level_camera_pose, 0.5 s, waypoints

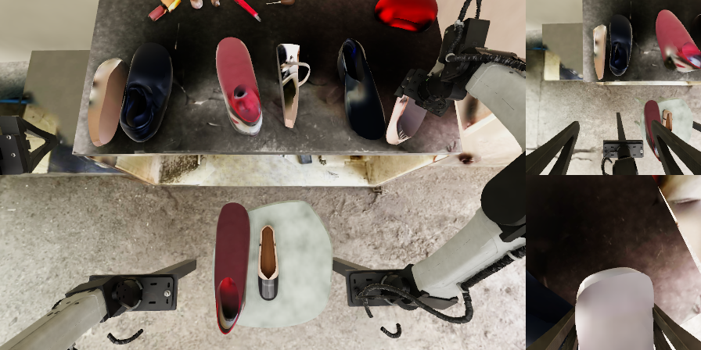R 415 580 352, 20 93 32, 86 -1 -51, 76. L -352 324 127, -1 89 45, 100 1 1, 94. Camera 638, 1 97 23, 100 -1 0
R604645338520593532586499449076 L412581282499589545600501501094

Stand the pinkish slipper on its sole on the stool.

R601637338516593533582506444047 L412581282499589546600501501094
